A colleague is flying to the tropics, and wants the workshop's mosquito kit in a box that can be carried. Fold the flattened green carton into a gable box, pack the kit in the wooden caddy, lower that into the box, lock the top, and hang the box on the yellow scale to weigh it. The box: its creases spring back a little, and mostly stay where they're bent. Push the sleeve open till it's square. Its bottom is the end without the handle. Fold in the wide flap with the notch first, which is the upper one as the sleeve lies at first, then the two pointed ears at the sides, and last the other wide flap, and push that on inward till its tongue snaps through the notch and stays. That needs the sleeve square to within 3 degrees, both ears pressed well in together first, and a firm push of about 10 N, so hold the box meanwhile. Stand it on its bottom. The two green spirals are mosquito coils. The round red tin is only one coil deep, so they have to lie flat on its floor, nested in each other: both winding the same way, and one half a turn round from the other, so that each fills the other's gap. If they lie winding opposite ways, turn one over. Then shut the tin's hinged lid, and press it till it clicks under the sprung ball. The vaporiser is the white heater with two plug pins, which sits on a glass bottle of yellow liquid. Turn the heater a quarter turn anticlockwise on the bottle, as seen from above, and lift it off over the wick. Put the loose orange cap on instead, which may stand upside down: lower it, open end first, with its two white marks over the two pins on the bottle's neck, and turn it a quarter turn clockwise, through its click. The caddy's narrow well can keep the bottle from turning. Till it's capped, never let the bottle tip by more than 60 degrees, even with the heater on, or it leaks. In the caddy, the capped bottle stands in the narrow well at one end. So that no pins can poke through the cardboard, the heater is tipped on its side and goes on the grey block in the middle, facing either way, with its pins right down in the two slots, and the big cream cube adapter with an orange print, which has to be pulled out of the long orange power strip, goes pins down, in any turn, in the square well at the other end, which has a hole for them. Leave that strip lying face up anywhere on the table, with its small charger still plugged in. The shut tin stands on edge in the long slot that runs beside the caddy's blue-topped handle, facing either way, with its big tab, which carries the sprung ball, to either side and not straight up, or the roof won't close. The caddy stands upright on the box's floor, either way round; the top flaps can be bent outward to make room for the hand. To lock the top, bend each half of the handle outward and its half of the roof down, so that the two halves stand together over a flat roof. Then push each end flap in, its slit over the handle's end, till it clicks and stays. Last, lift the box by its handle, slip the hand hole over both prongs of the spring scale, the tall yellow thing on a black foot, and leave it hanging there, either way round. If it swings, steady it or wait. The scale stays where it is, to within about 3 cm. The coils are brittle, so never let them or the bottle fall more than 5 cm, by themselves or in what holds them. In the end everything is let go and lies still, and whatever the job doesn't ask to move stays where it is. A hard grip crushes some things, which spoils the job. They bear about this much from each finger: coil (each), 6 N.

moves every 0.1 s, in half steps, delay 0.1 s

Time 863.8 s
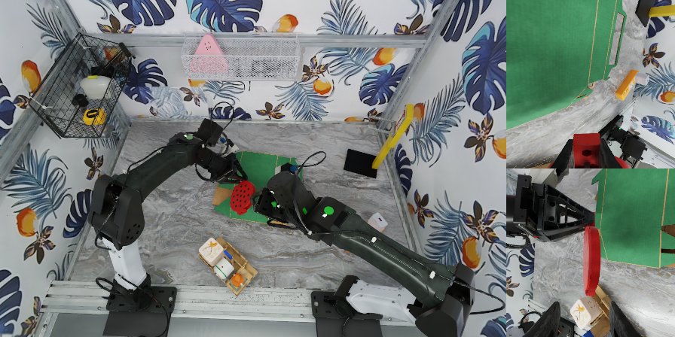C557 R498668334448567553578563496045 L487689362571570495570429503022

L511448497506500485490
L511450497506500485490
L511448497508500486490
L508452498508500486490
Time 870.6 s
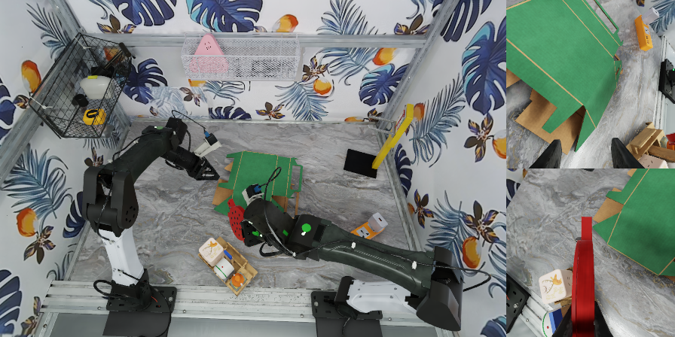C557 R487680320448573545583531546014 L462695371575566491535450421046

R494552452534452454490 L443570505576576473500
R492552455530460462490 L445566505575574470500
R491548470521476473490 L470556500560558473500
R490544481515490485490 L496546498544542478500
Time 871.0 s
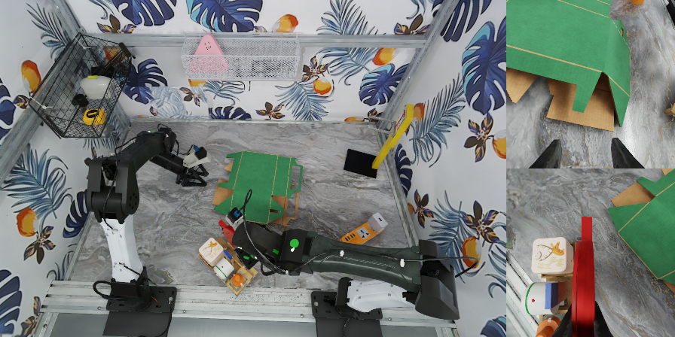C557 R485688310452577541571507570014 L452707374577563487500481402046

R492526498510500494490 L511522497526526482500
R494508506509504500490 L514510494512514486500
R495496509508504502490 L512510491499508488500
R498496508506504501490 L511510488494504490500
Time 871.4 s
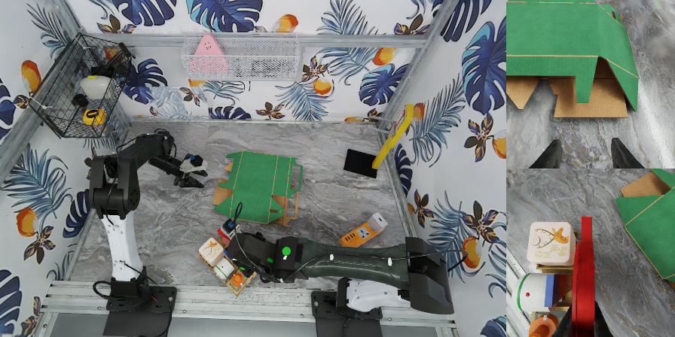C557 R484693308454579542568501573014 L451709375578562488486499401046

R499498506504504500490 L511510488491502491500
R502498505 L509508487491502491500
R500500504 L508506489490500493500
L506504489493500496500
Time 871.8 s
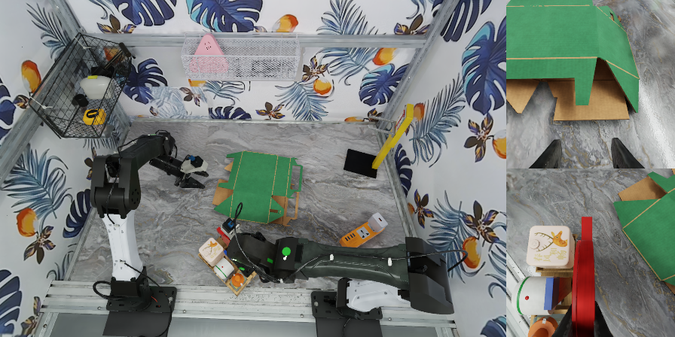C557 R483693308454578543569500573014 L452710375579560487484499401046

L503500490495500497500
L502500492
L500500496
hold
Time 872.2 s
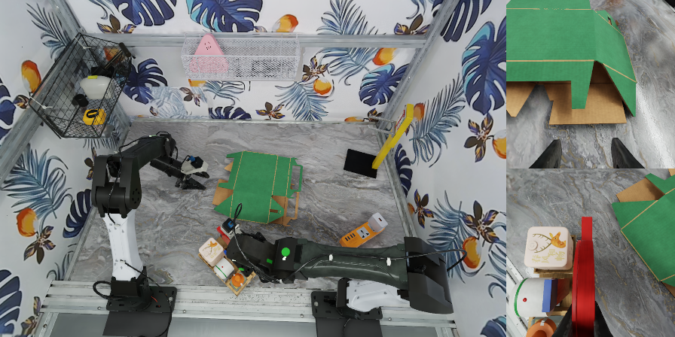C557 R483693309455577544569499572014 L453710374580558485484497401046

hold
hold
R497504496
R494506494501498498490
R490508493
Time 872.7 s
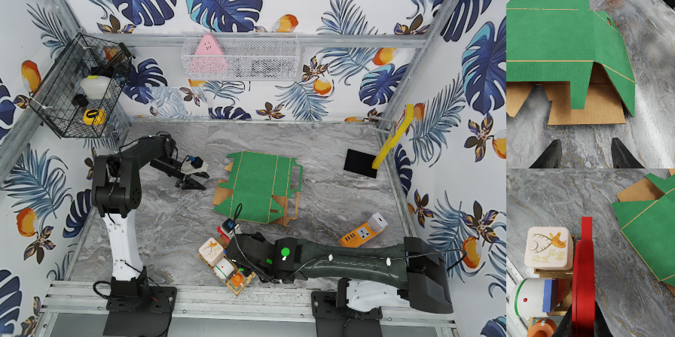C557 R483693309455577544569499572014 L453710373580558485484497401046

R490510493
R493504496
R496500500
hold
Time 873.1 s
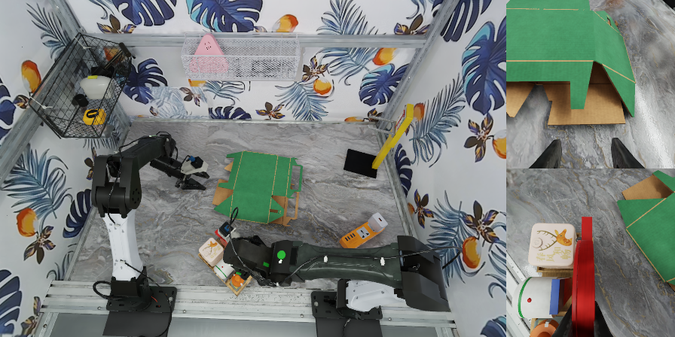C557 R482695307455578544568498573014 L453710373580558485484497401046

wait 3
R500506500
R500514500
R500520500
R503526499
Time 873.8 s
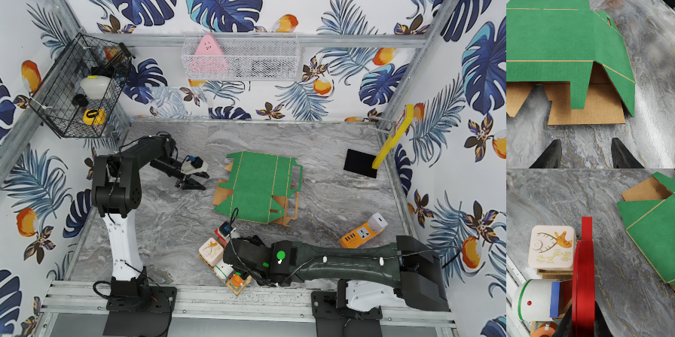C557 R481695307455577545568498573014 L453710373580558485484497401046

R502524501
R502524501
R502520501
R502520501
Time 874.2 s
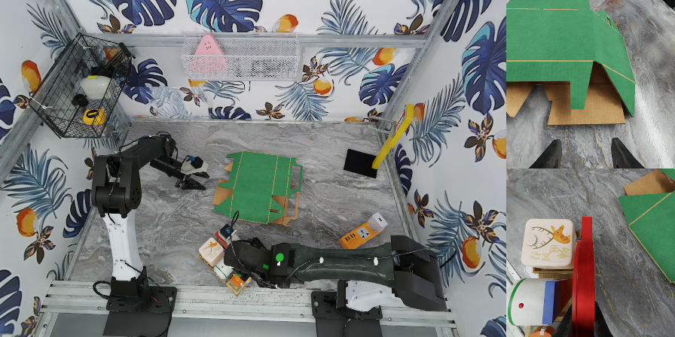C557 R482699307455577544568498573014 L453710373580558485484497401046

R502518501
R502518501
R501512503
R501508503
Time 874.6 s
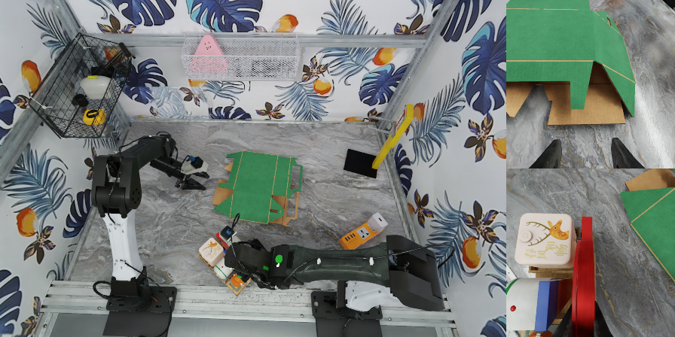C557 R482702307455577544568498573014 L453710373580558485484497401046

R501504503
R502504501
R504504502
R504504502
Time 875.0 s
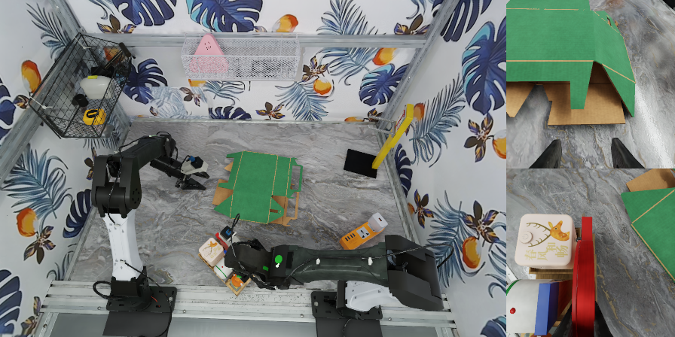C557 R481702307454577544568498573014 L453710373580558485484497401046

R504504502
hold
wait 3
R501500498499498497514
R502500501499498497511
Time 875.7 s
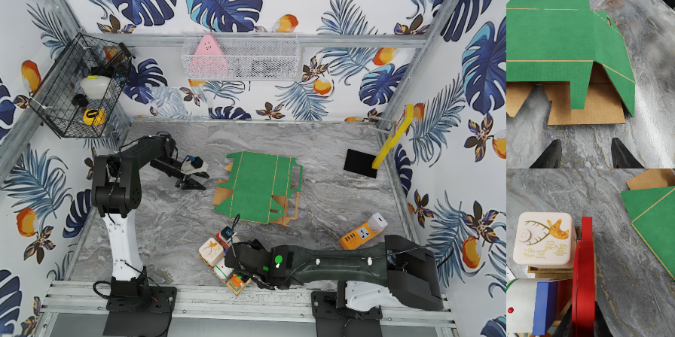C557 R482702307455577544568498573015 L453710373580558485484497401046

R502498501499498497508
R500500496
R507490488
R513478480
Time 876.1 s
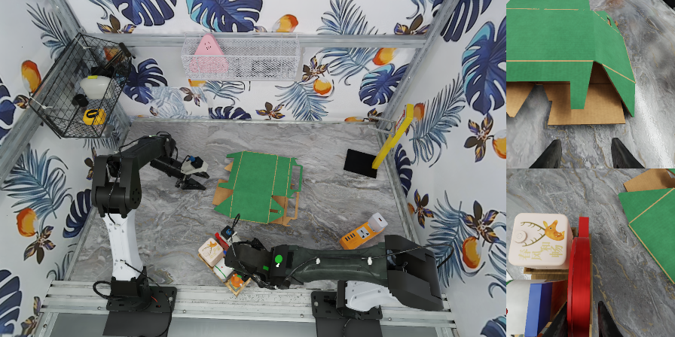C557 R482702308455577546569497573025 L453710373580558485484497401046

R525462475
R531448471
R544432490490502497504
R556426510481506492500
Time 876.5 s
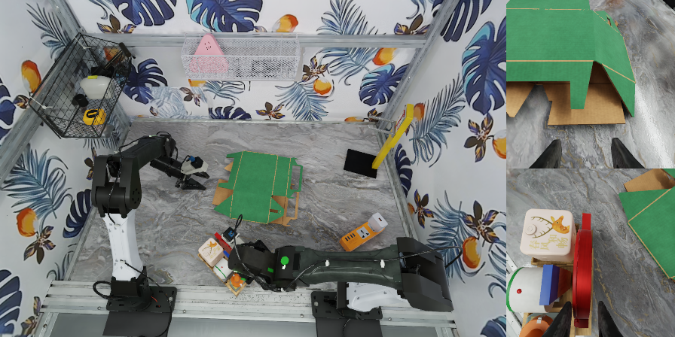C557 R484697305454577544567497574025 L453710373580558485484497401046

R575448554459508483517
R593478589440510477515
R605506600424506477521
R600522581415496486514
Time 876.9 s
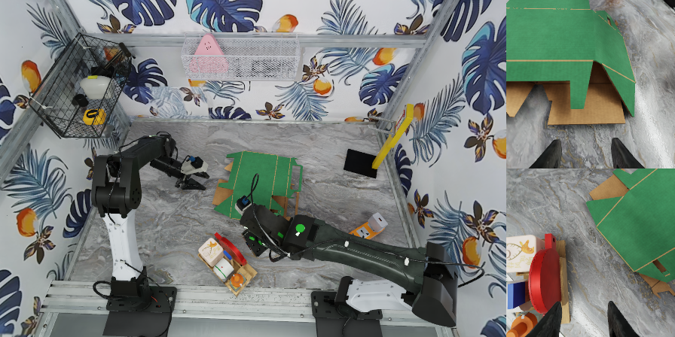C557 R495687322462584539577506563045 L453711373580558485484497401046

R591522563410492506520
R585508557412494525513
R580496554418502547517
R574486556425508559511
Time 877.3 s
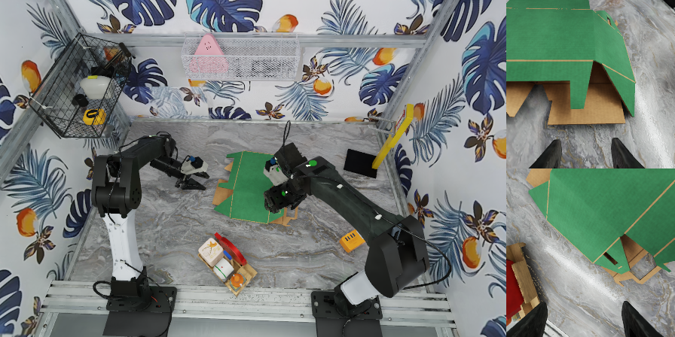C557 R513691345464593509584528547070 L453711373580558485484497401046

R569480553435518574512
R565472556444526583507
R563466556458534591506
R560458562469542595500
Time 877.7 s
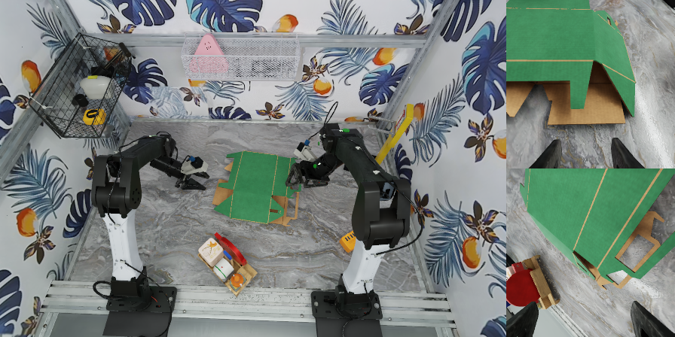C557 R531694363439579495576561521085 L453711373580558485484497401046

R557460567480548596500
R555462575487554595500
R531498556491540577500
R510532537495528556500
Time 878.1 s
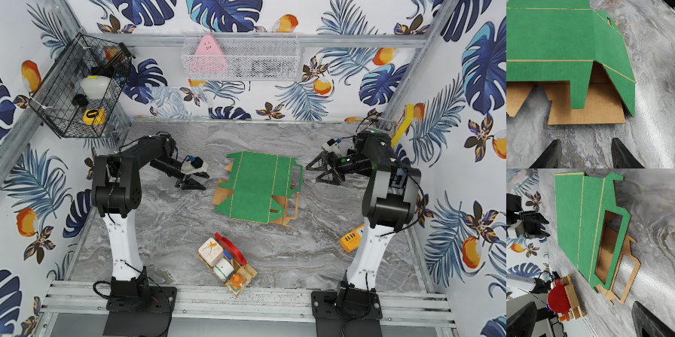C557 R546695375414550509550586499086 L453711373580558485484497401046

R481538515495514538500
R461532504494508528500
R468506505495504522500
R475490505494504520500
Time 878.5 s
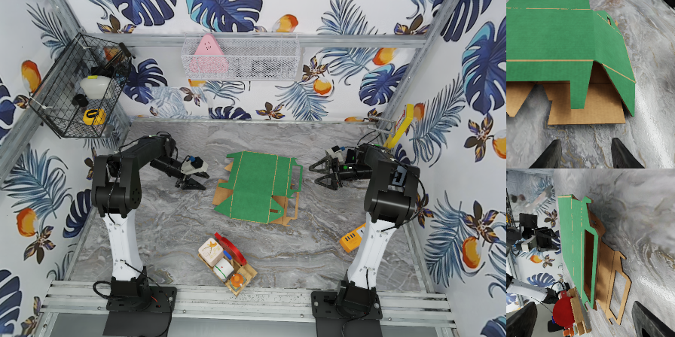C557 R546704378409539517539592496086 L453711373580558485484497401046

R484482500492504519500
R488482496491504518500
R487482491488502518500
R488482489488502518500
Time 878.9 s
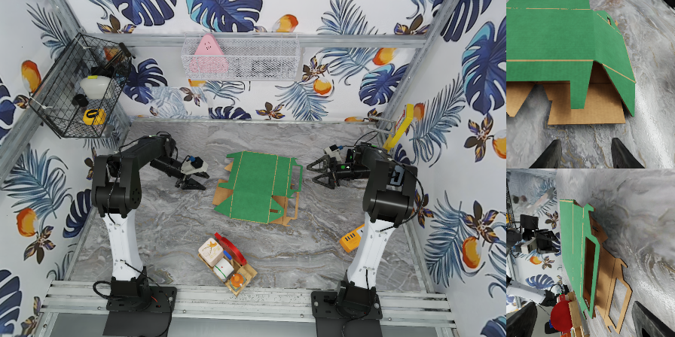C557 R545704380409538518538592498086 L453711373580558485484497401046

R488486489487502516500
R491490491489502512500
R493496492492500507500
R497500494495500504500
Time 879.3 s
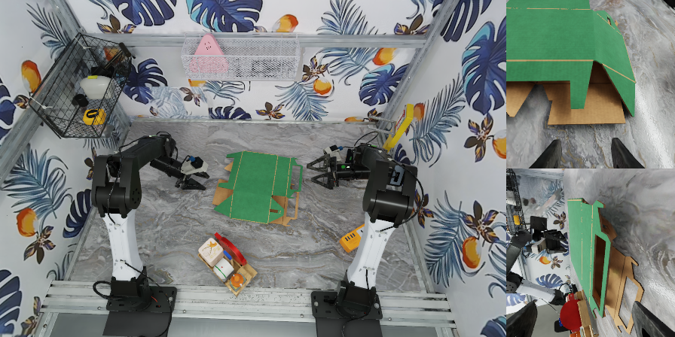C557 R544702379407533518532595495086 L453711373580558485484497401046

R497504496
hold
hold
hold
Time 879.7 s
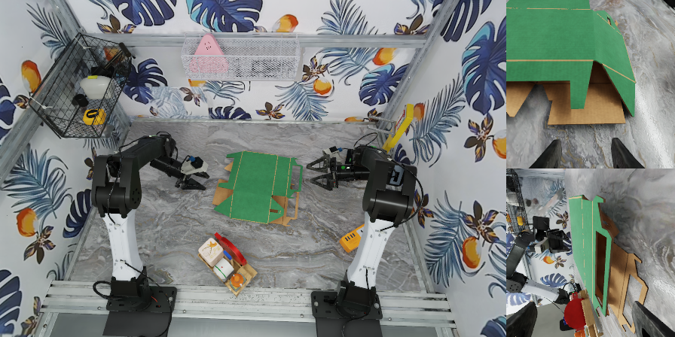C557 R544702378407531517530595492086 L453711373580558485484497401046

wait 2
R475504505 L508524498498500499512
R451506507501496498500 L518548496499500497512
R431508510 L532558495499500497510
R427496522508498498500 L543558496
